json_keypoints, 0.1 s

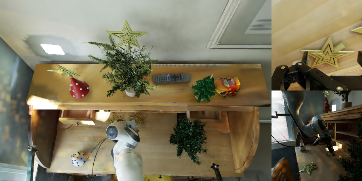R 635 219 67, 38 -15 -91, 36 93 -1, 83. Camera 295 53 1413, 40 12 -91, 20 -98 -4
{"arm": {"points": [590.2, 236.6, 176.6, 617.1, 170.7, 67.2, 653.7, 266.7, 66.6]}}

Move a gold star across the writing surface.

{"arm": {"points": [590.4, 236.4, 176.8, 617.9, 172.5, 67.2, 653.0, 264.8, 66.7]}}
